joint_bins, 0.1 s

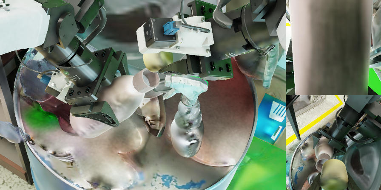R joints 16 89 93 -73 -39 -97, 289 -37 327, 10 69 -72, 83 34 44, 37. L joints -19 96 68 -48 38 -106, 294 23 176, -1 -65 -76, 99 -10 7, 75. Camera -116 -36 784, 58 3 -81, 18 -98 10

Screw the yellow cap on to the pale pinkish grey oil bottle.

128 130 131 125 132 122 0 128 128 130 126 127 128 97
